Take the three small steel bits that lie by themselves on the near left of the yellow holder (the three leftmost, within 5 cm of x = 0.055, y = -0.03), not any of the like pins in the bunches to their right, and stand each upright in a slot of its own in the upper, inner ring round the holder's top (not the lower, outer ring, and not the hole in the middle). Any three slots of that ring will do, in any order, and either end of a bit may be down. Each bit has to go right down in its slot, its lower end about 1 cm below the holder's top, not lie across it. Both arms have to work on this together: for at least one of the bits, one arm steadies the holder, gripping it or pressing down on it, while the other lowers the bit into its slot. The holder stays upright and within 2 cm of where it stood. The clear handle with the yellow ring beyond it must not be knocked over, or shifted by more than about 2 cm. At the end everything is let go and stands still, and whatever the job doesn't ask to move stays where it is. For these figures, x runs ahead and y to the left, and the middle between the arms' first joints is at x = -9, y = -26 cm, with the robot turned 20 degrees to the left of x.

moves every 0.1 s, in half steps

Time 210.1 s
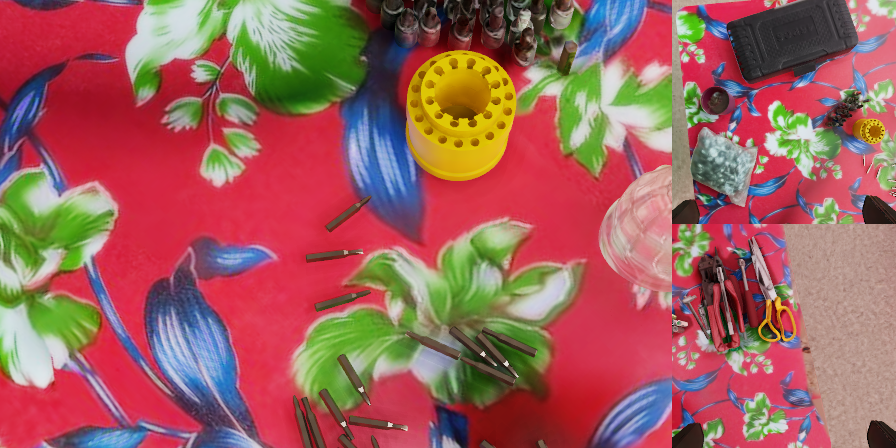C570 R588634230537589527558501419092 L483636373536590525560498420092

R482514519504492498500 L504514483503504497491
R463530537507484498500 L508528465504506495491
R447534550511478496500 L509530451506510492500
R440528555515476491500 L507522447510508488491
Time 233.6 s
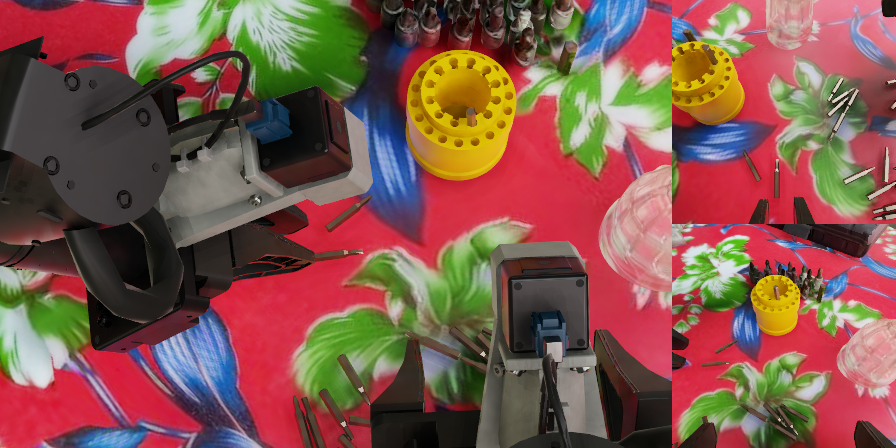C570 R518693307498552585600499503078 L496700321573568509512500401015

L504512508503496500500
L505512507
L505510507500496497500
L502504507
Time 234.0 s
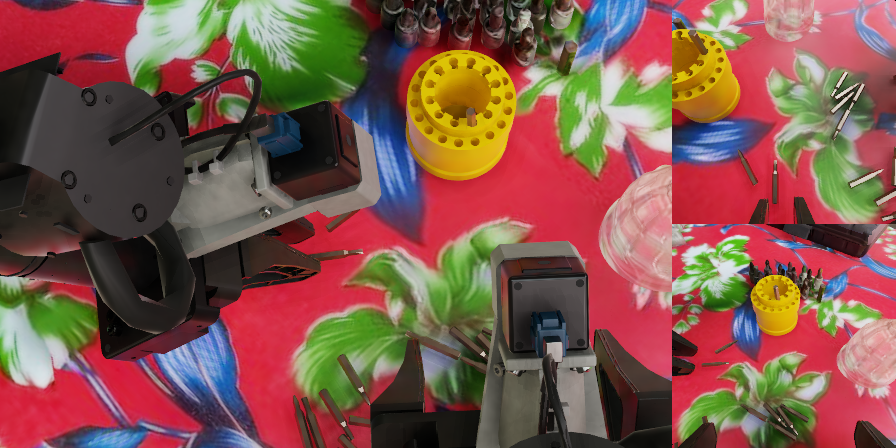C570 R518693307498552585600499503078 L496703321572569509512501401015

L502500507
L504494508
L504494508
L504492508
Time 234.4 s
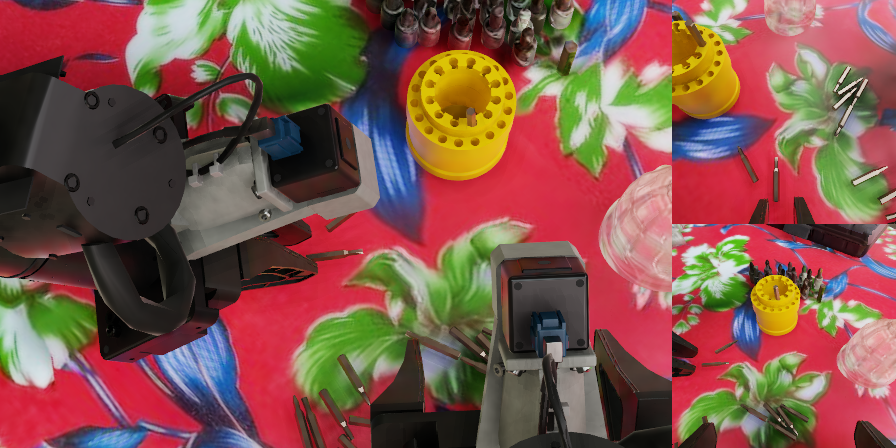C570 R518693307498552585600499503078 L496703321572569509512501401015

L504494508
L504494508
L504492508
L504492508
L504492508
L504494508
L504494508
L504494508
L505498509
L510502510501498496500
L510508513501500498500
L507508511
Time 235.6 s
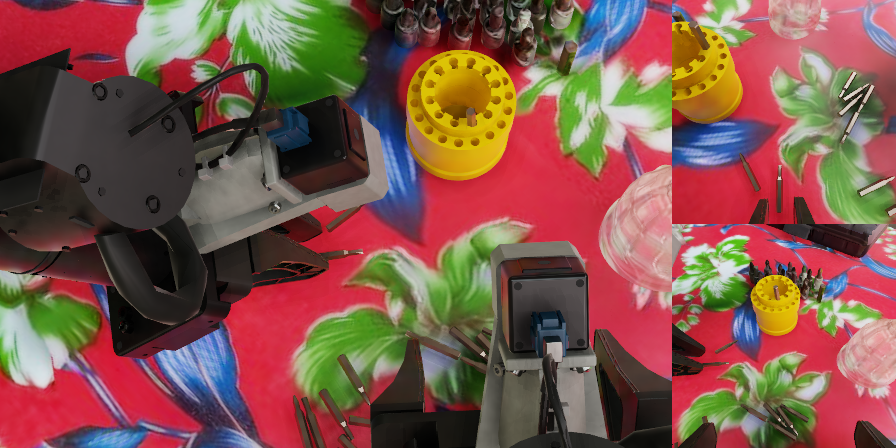C570 R518693307498552585600499503078 L497705322572569509513499401015

L502502507
L503496505
L505492507
L504492508
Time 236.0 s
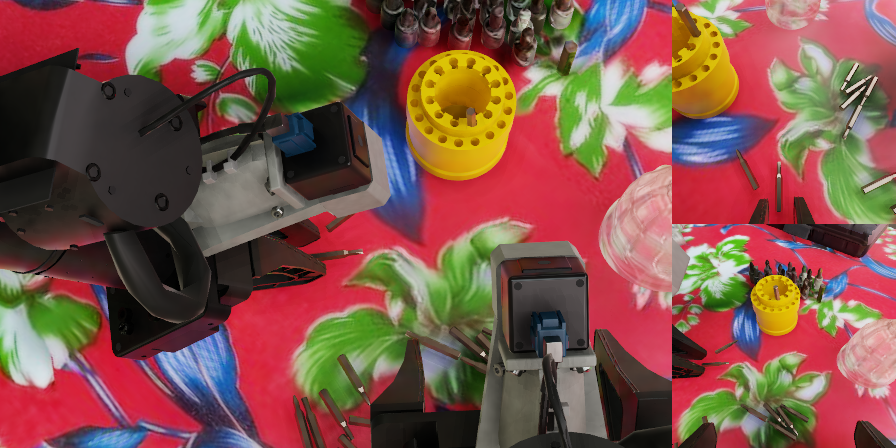C570 R518693307498552585600499503078 L497706322571570508512499401015

L504492508
L504492508505500497500
L504492508505500497500
L504492508505500497500
L504492508
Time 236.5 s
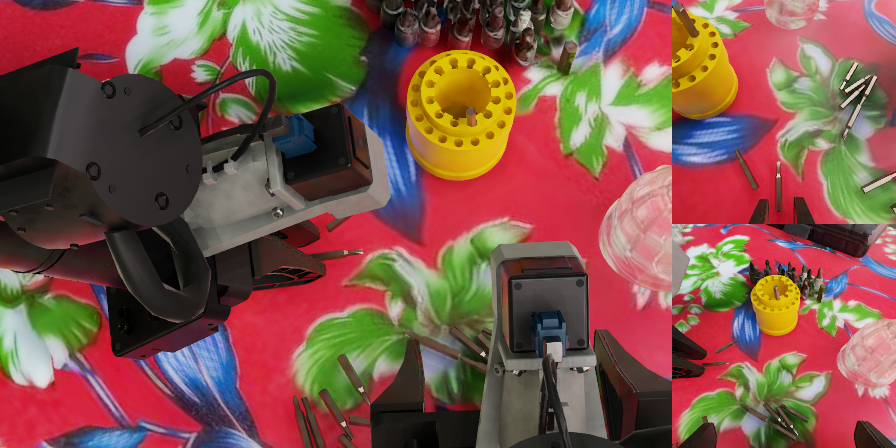C570 R518693307498552585600499503078 L497706322571570508512499401015

L504492508
L504492508
L504492508
L504492508
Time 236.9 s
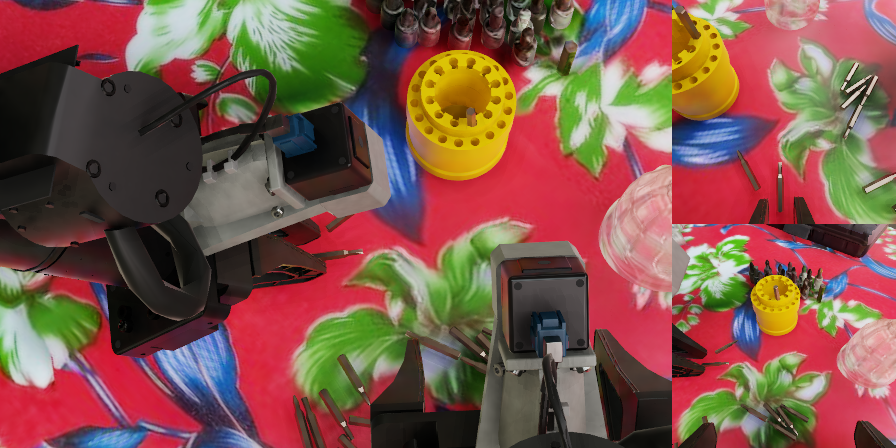C570 R518693307498552585600499503078 L497706322571570508511500401015

L503494505
L503496503
L502496501
L502496501
L502496501
L502496501
hold
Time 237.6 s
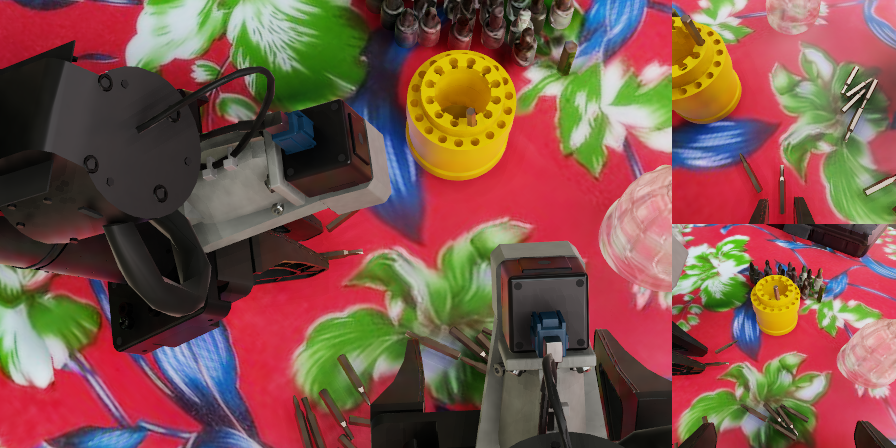C570 R518693307498552585600499503078 L497705322572569508511500401015

hold
hold
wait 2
L502506501
L502512501
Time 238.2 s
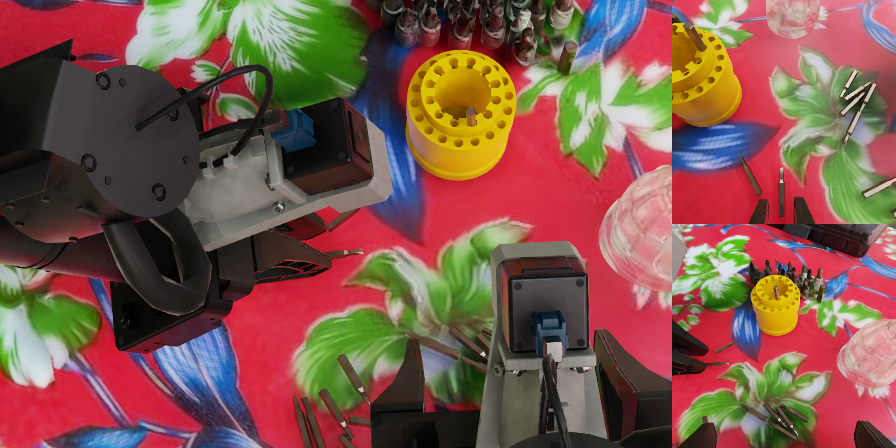C570 R518693307498552585600499503078 L498705322573568508511500401015

L502518501500498500500
L496518502
L494512501
L496506502
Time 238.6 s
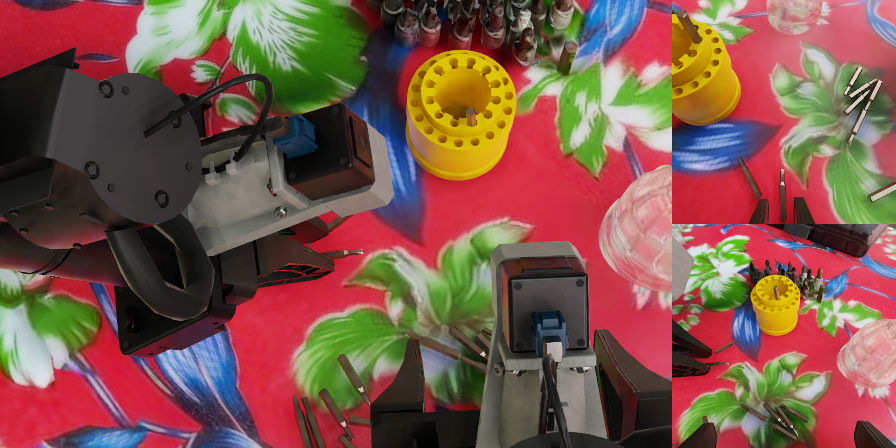C570 R518693307498552585600499503078 L498706322573568509512500401015

L497504500
L497504500
L497504500
L497504500
L498504499
L498504499
L497504500
L497504500
L497504500
L498504499
L498504499499498502484
L498504499499498502484
L497504500
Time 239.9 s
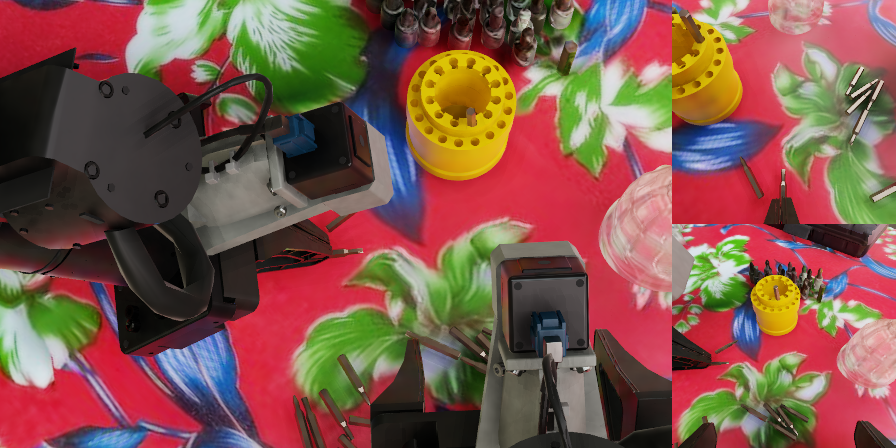C570 R518693307498552585600499503078 L498706323573568509512501401003

L499504502
L500504500
L507456498498498496498
L515408497496498492498
L524390496483488492498
L535388495471478492498
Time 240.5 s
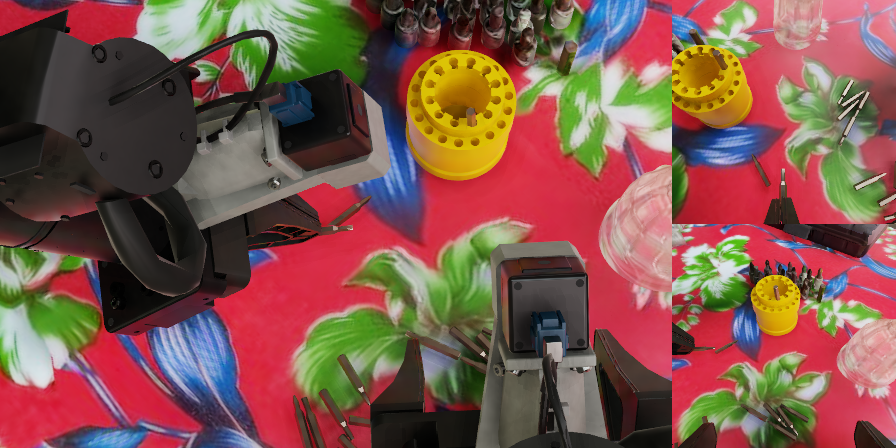C570 R518693307498552585600499503078 L497697323570570510514500401003

L527414496462470500498
L523430498455466505498
L525436497452464505498
L525440497451462507498
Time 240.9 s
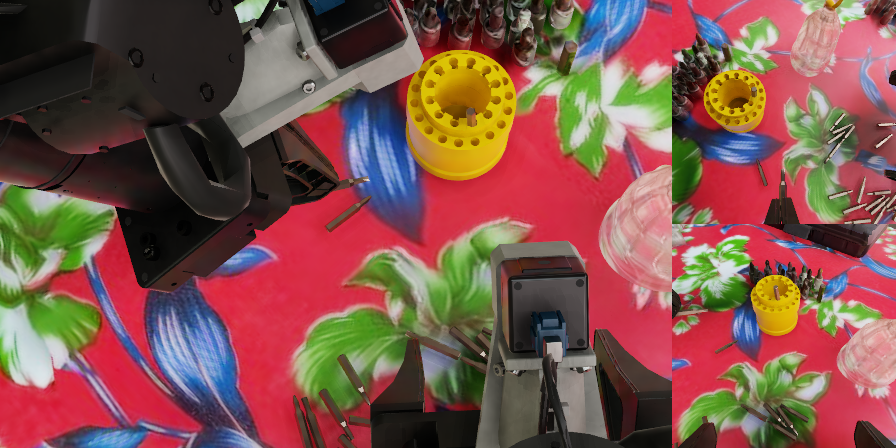C570 R518693307498552585600499503078 L499688324565576509531485406003

L524448496450464508498
L524452496450464508498
L527456496450464508498
L527460496450464508498
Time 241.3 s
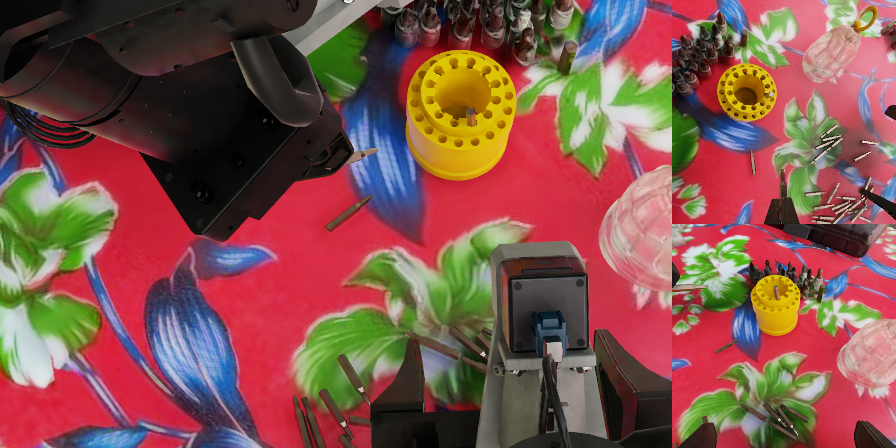C570 R518693307498552585600499503078 L500684325557582505548472417003

L525466497451464509498
L527470499451464509498
L527476499450464511498
L528480500450464511498
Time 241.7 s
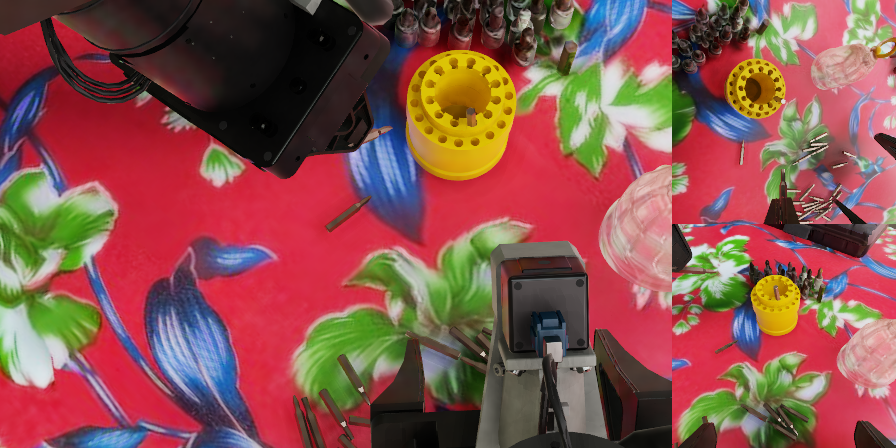C570 R518693307498552585600499503078 L502682327548588496568460438003

L528482500450464511498
L530480498451464509498
L530480498451464509498
L528480500450464511498
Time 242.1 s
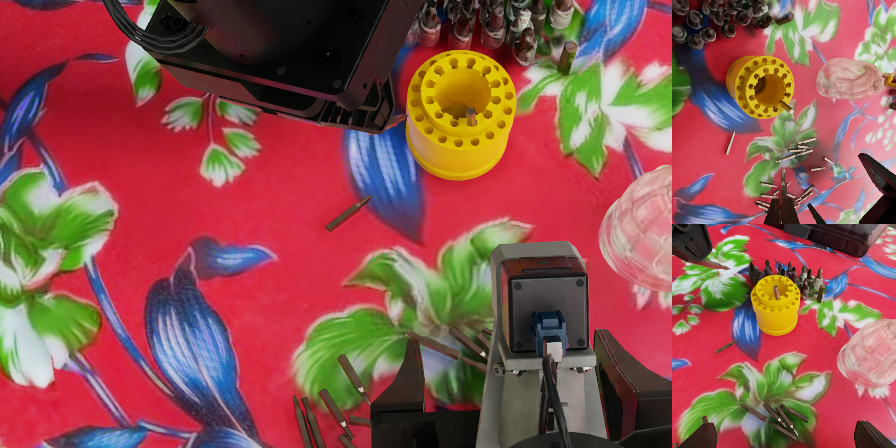C570 R518693307498552585600499503078 L505682329542589486581456461003

L528482500450464511498
L528482500452466512498
L528482500452466512498
L530480501452464512498
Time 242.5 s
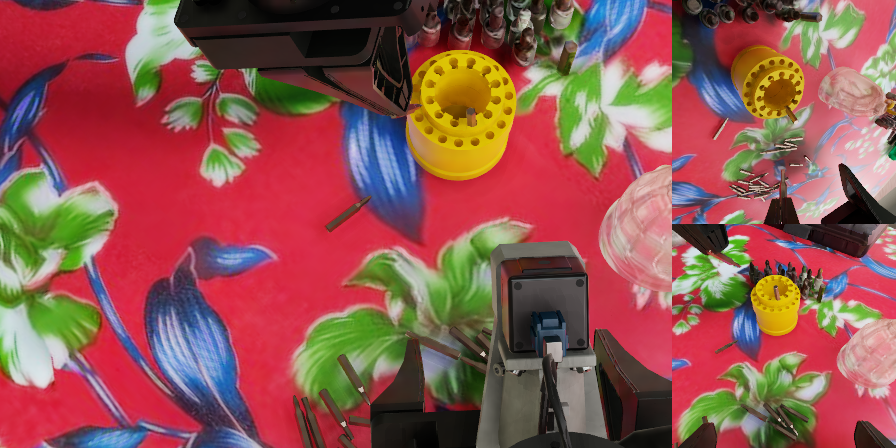C570 R518693307498552585600499503078 L507682331538589474590458486003

L530482501452464512498
L528482500452462512498
L528482500452462512498
L527482499452462512498
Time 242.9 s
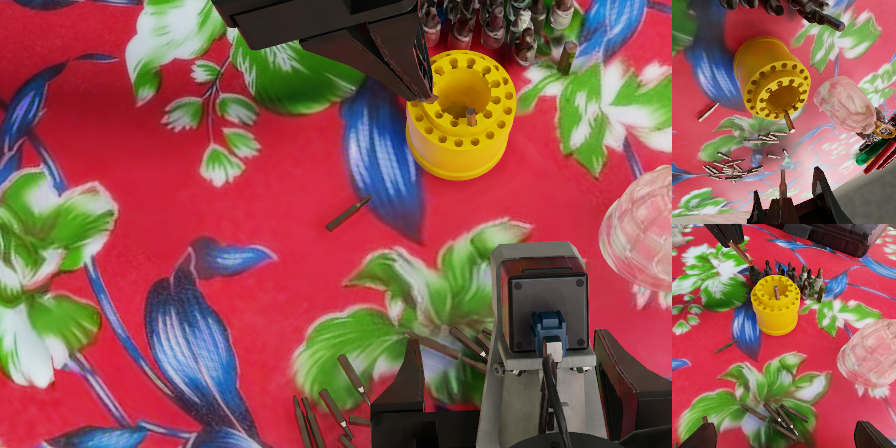C570 R518693307498552585600499503078 L509682332537586464593464508003

L526482500450462514498
L524482499450464514498
L523480498450464514498
L523480498450462514498
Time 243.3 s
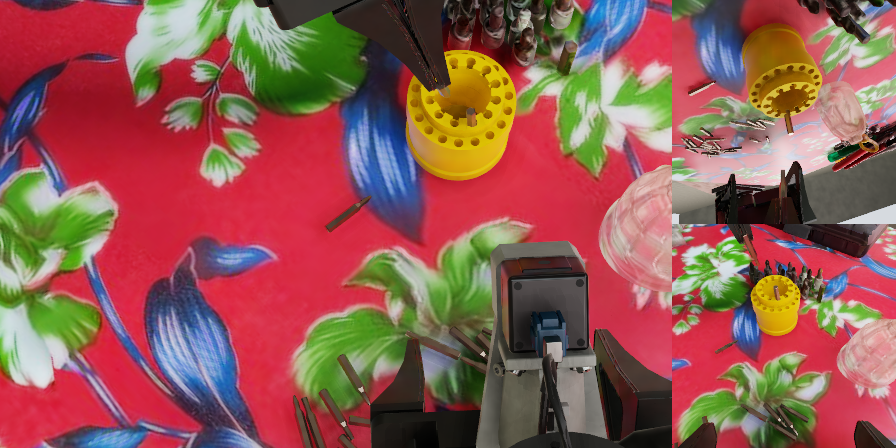C570 R518693307498552585600499503078 L511682333537580452591477534003

L521480496450462514498
L519480495449462515498
L513494500462470515498
L509504505474478513498
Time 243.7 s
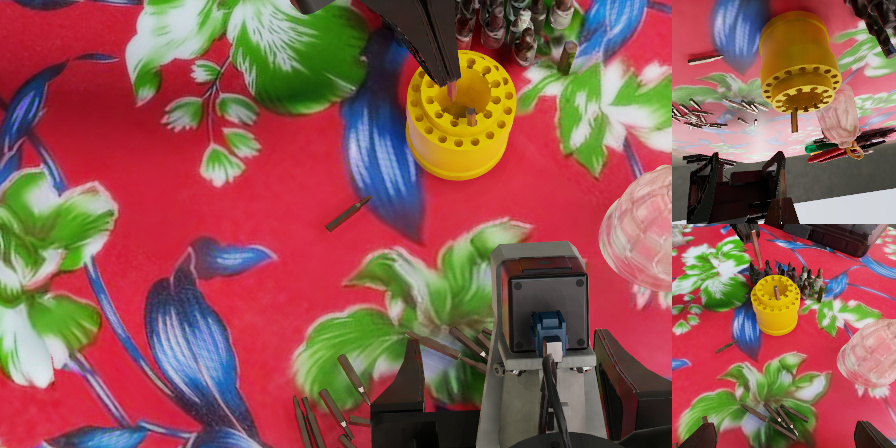C570 R518693307498552585600499503078 L511682333540574445586492551003

L507510508486484511498
L506508505488488508498
L505512504491490508498
L502516507492490509498
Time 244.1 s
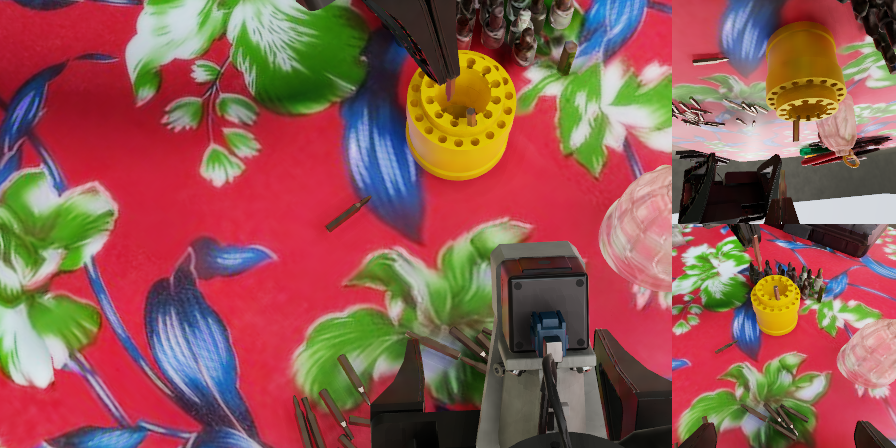C570 R518693307498552585600499503078 L511683334539573445584496554003

L501520508494490508498
L498524509494490511498
L497526507494492511498
L495526506494492511498
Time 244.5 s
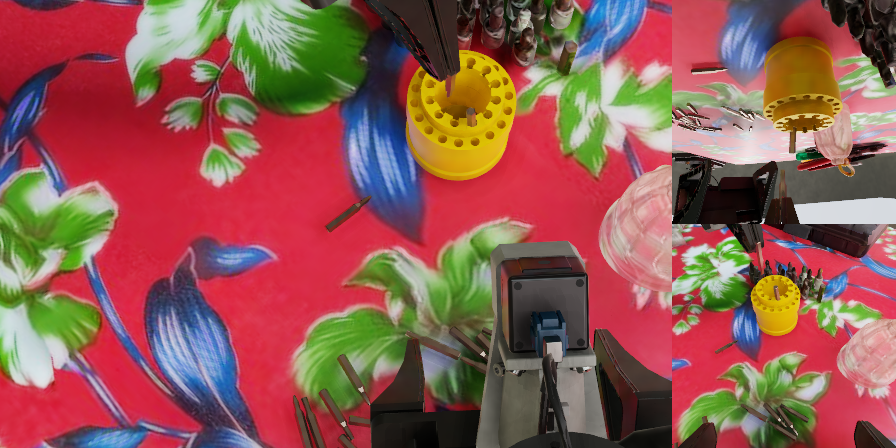C570 R518693307498552585600499503078 L512684335539574446583497556003

L496520505495494509498
L497514500494494508498
L500512500495494506498
L500512500493494505498
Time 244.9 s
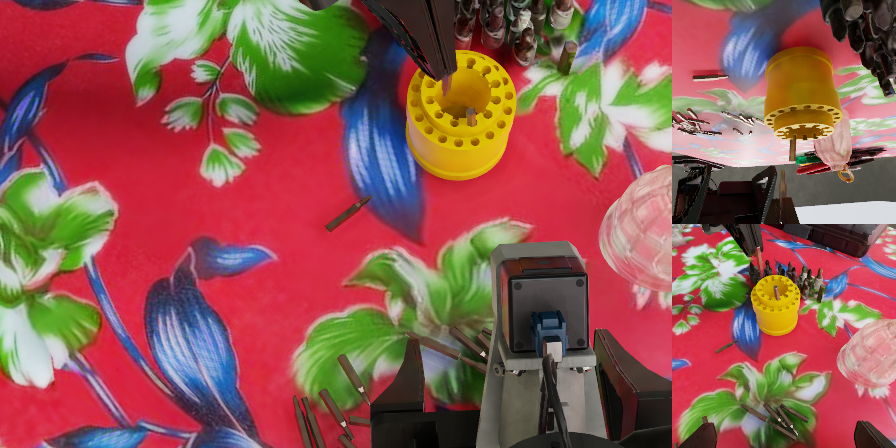C570 R518693307498552585600499503078 L511686335539575446582498557003

L498512499493494505498
L498510499492496507498
L498508499493496505498
L500508500493496505498
L500508500493496505498
L500506500493496505498
L500506500493496505498
L500508500493496505498
L500508500493496505498
L500508500493496505498
L500506500493496505498
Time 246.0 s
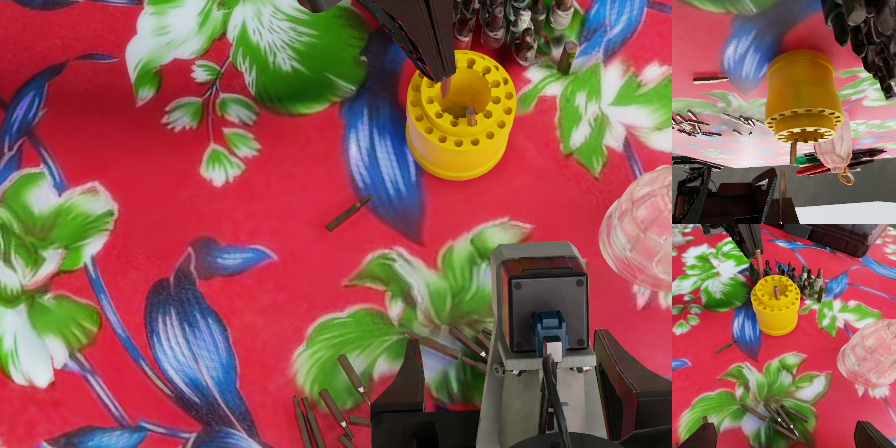C570 R518693307498552585600499503078 L511686335539575446582499557003

L500508500493496505498
L501504498495496503498
L501502498495496503498
L501502498495496503498
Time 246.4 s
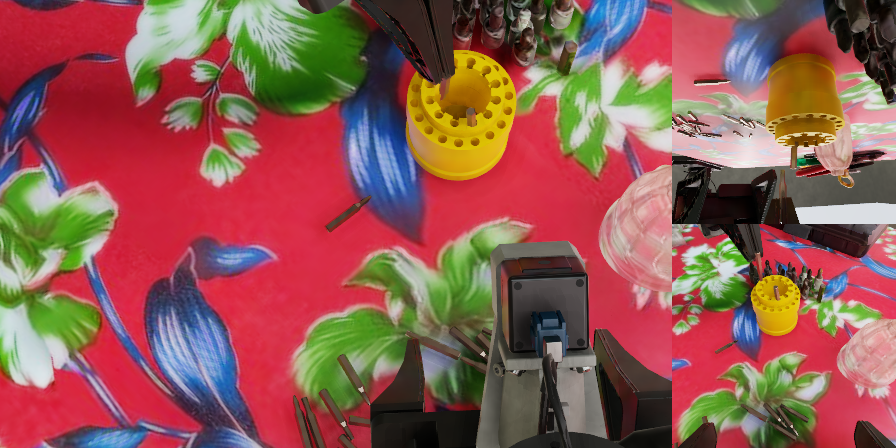C570 R518693307498552585600499503078 L511687335538575446582499557003

L501508498495496503498
L500512497495496503498
L500518497495498503498
L498522496495498503498
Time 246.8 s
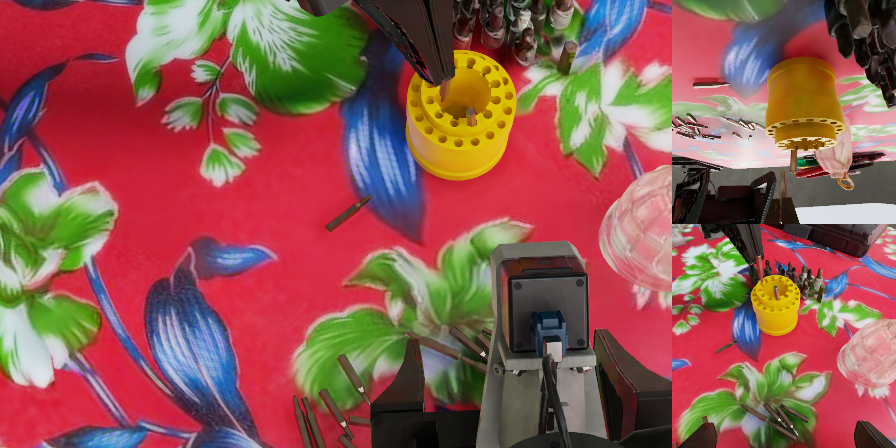C570 R518693307498552585600499503078 L511688336538575446582500558003

L498518496495498503498
L498510496495498503498
L500506497
L500506497
L500506497
L500506497
L500506497
L500506497
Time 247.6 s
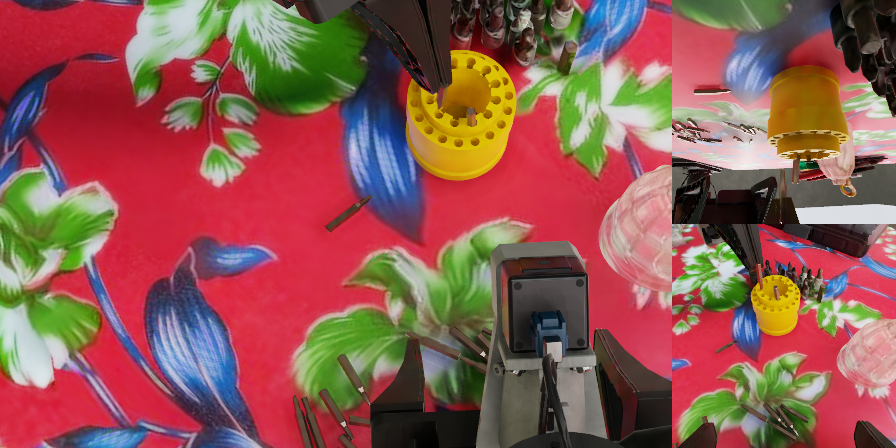C570 R518693307498552585600499503078 L511689335538575446582501558003

L500504497
hold
hold
hold
L501502498
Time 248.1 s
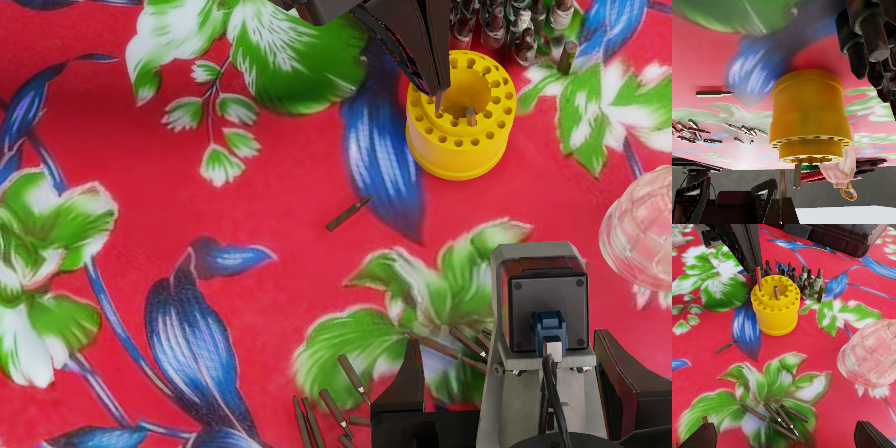C570 R518693307498552585600499503078 L511690335537575445581502558003

L503504500
hold
hold
hold
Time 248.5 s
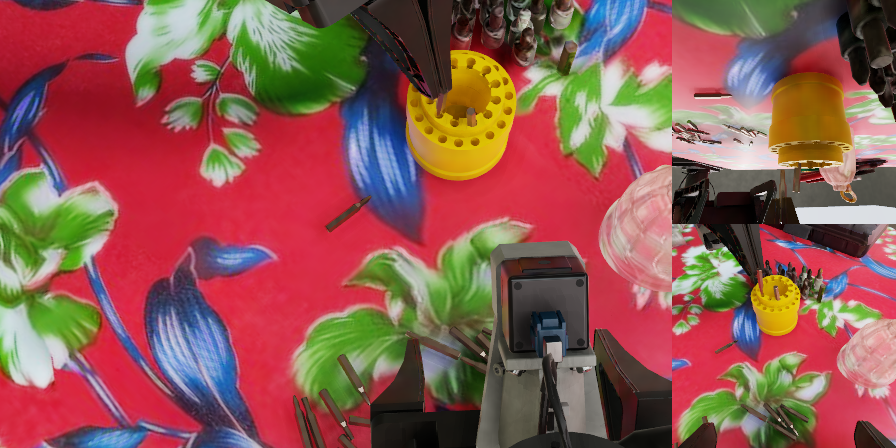C570 R518693307498552585600499503078 L511690335537575445581502558003

hold
L500504500
L500508500
L500508500
L500504500
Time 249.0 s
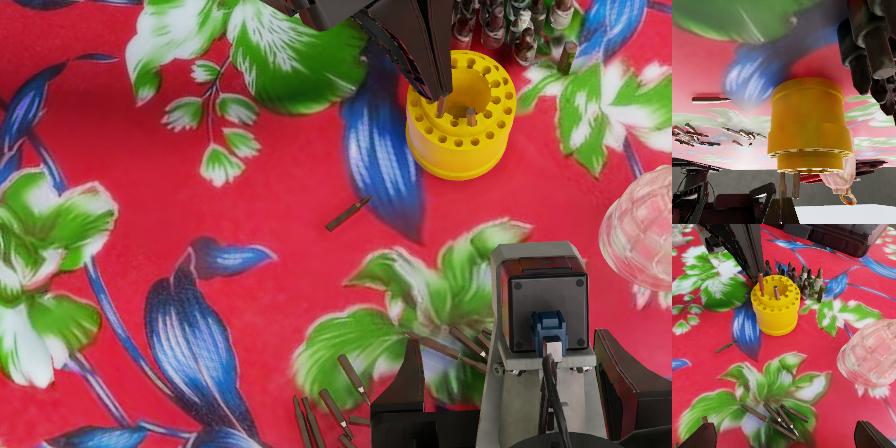C570 R518693307498552585600499503078 L511691335538575445581502558003

hold
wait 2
L500504500
L500510500
L498512499
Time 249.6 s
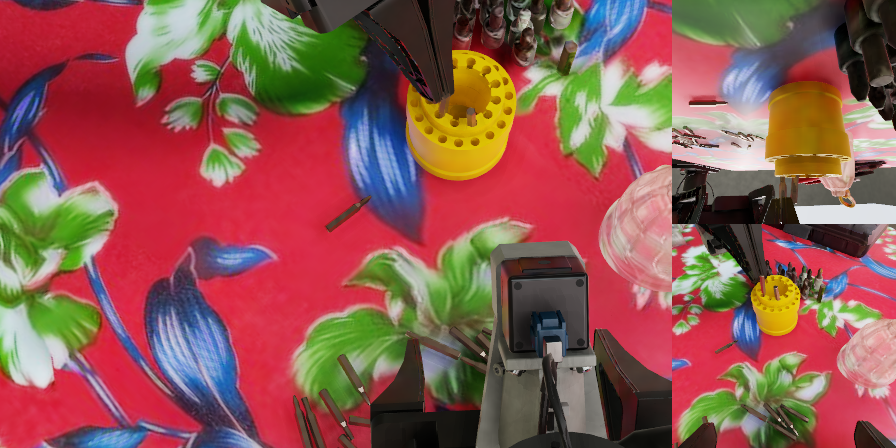C570 R518693307498552585600499503078 L511692335538574445581502558003

L498512499
L498508499
L500504500
L498502499500500500514
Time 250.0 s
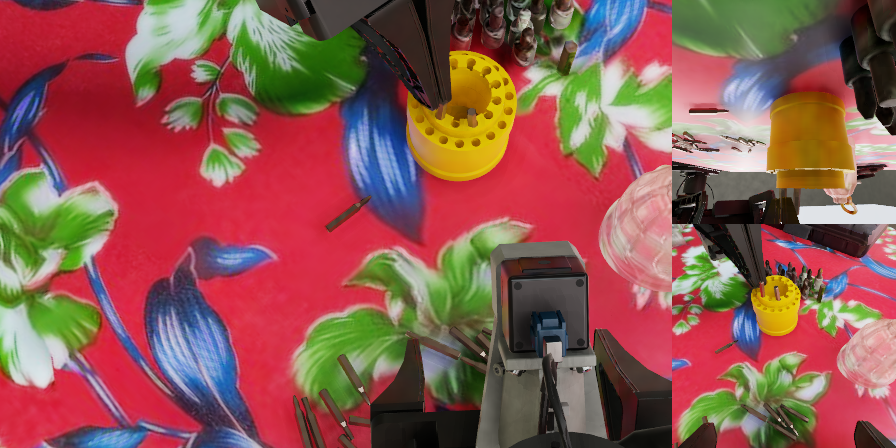C570 R518693307498552585600499503078 L511693335538574445581502558004

L500500500500500500514
L500500500500500500510
hold
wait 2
L502464517504502495500
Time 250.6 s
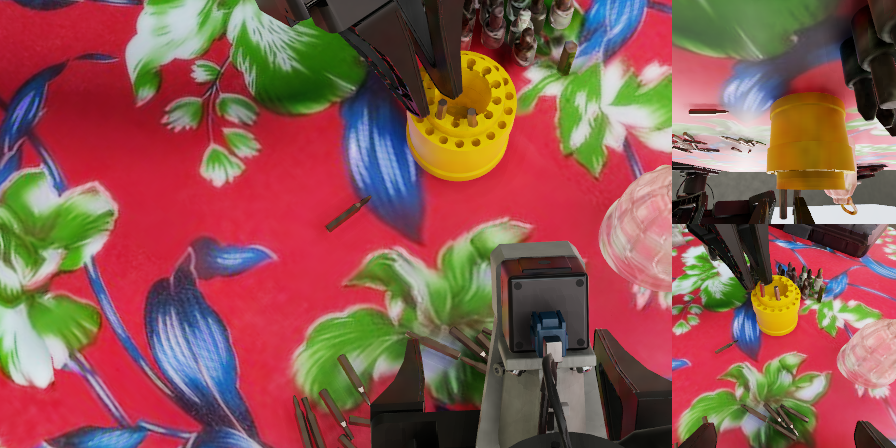C570 R518693307498552585600499503078 L511694335538574445581502558015

L501428534506504489500
L508430535523514485500
L518446525539526477500
L508466509548534482500
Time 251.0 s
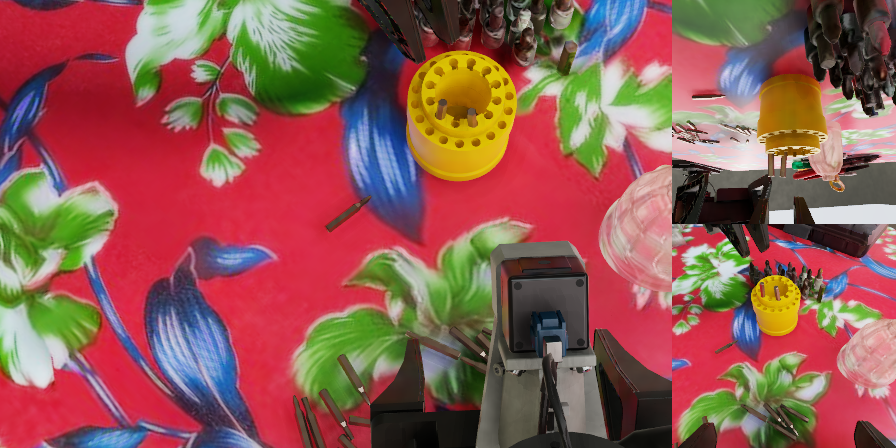C570 R518693307498552585600499503078 L510688339538577448583497556015

L500474503553536486500
L500474500554538487500
L497476500556538488500
L493480499554538490500
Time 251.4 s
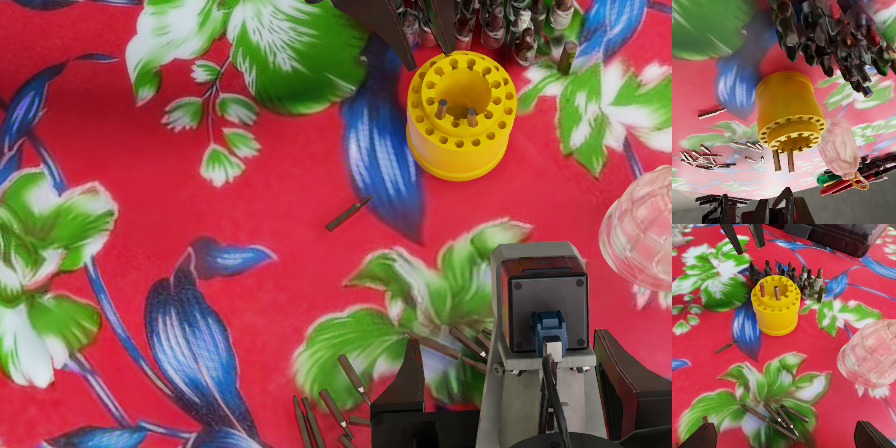C570 R518693307498552585600499503078 L510686338533585459591483539015

L490484497556536491500
L485488496556536491500
L481492495555536493500
L481492495556534494500
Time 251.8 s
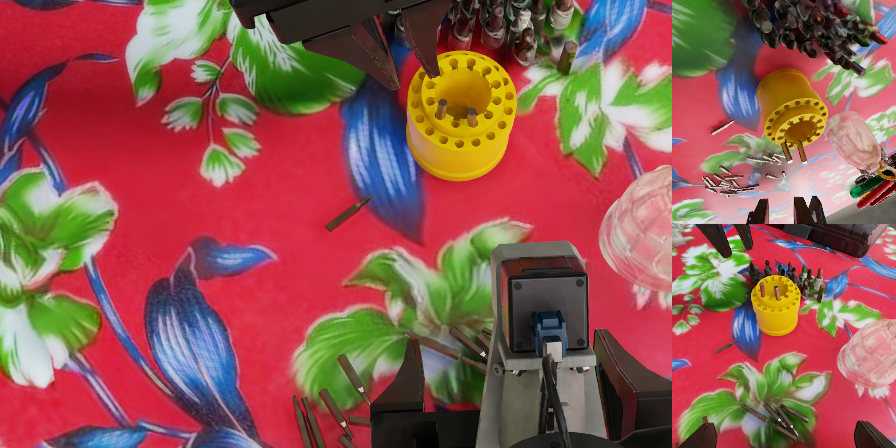C570 R518693307498552585600499503078 L508685335531591471595474520015

L481492495556534494500
L481492495556534494500
L481492498555534493500
L481492498556534491500
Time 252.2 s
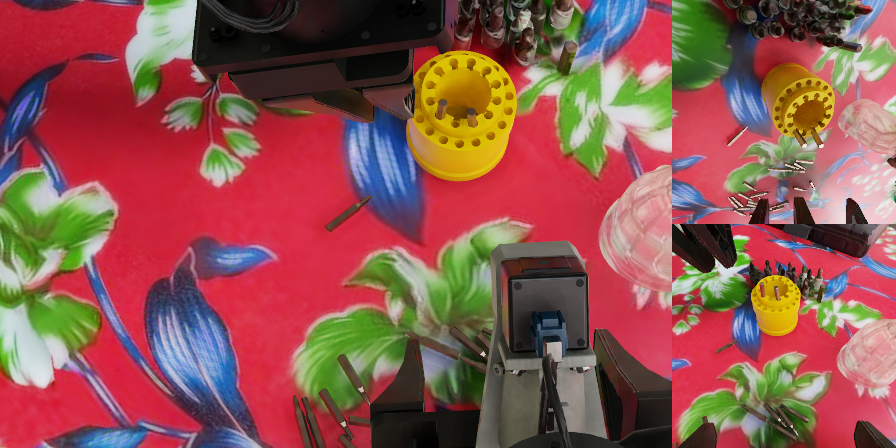C570 R518693307498552585600499503078 L505686331530595489595469494015

L480490499556532491500
L482488501558532492500
L483488502558532492500
L485488503558532492500
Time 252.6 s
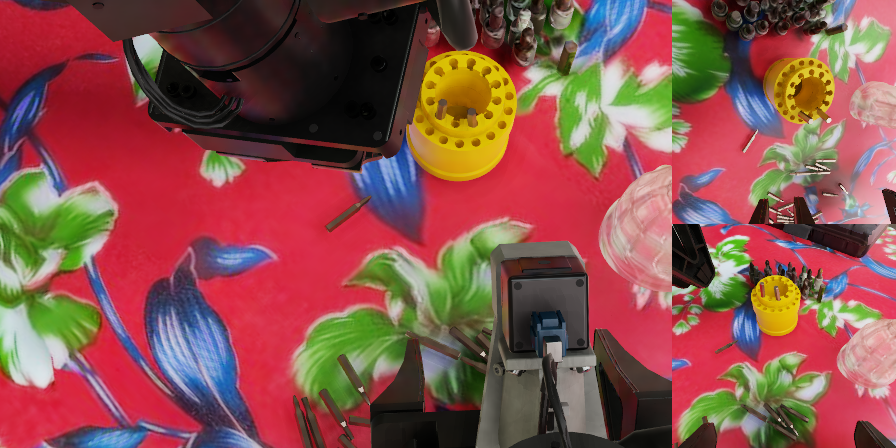C570 R518693307498552585600499503078 L503686328532595503592470474015

L485488503558530492500
L486490504557530490500
L489494507557530490500
L488498508557530490500
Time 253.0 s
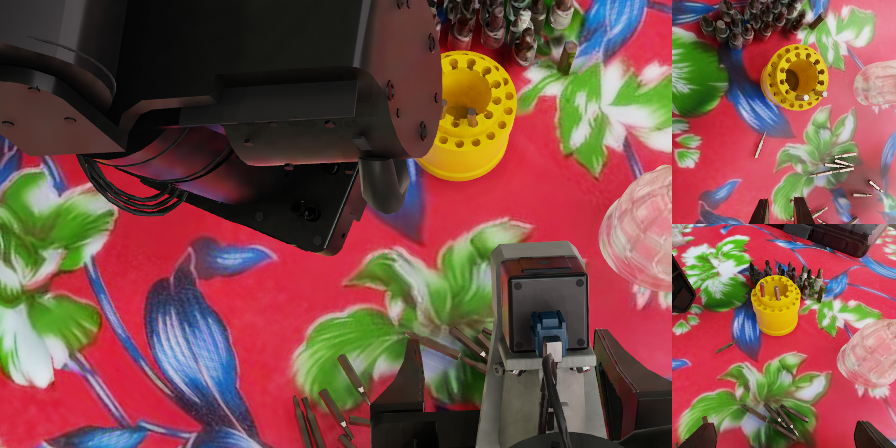C570 R518693307498552585600499503078 L500688325538591520583476450015

L490500510557530490500
L491504511557528490500
L494506511557528490500
L496510512557528490500
